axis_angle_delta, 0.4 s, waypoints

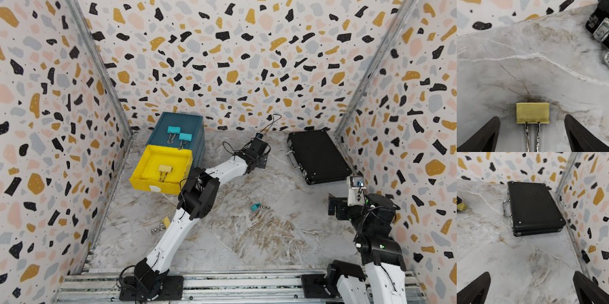R 233 -347 210, 88 -14 -46, -7 -98 16, 89. L 531 -81 62, 71 -24 -66, -32 -95 0, 71. Camera -147 76 874, 66 -3 -75, -1 -100 3

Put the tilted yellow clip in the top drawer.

right position: 0.0 0.0 0.0; rotation: 0.77 -0.13 0.62 0.1
left position: 1.5 -0.9 -5.4; rotation: -0.15 0.99 0.06 1.0; gripper: 7.1
